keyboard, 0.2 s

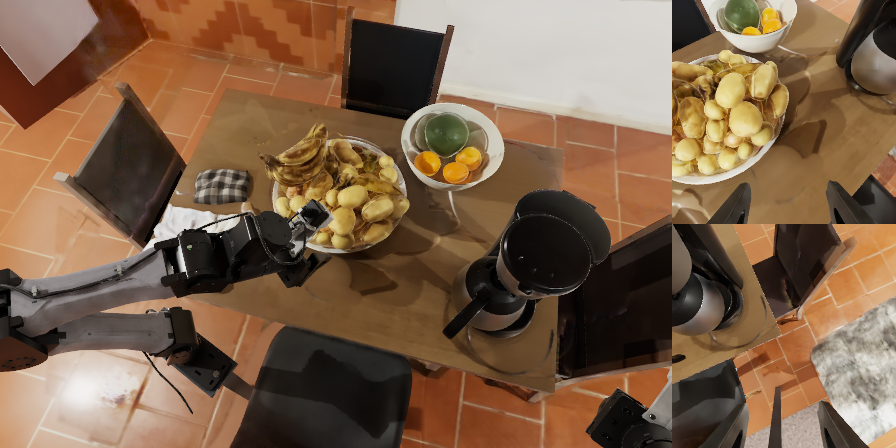R 384 626 39, 34 86 38, 78 -3 -63, 52. L -36 718 330, 64 63 44, 58 -1 -82, 56. Camera 934, 0 89 47, 100 0 0

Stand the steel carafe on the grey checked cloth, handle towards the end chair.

R> d5 r4 s4 k1 L> d21 s15 i1 q1 l1
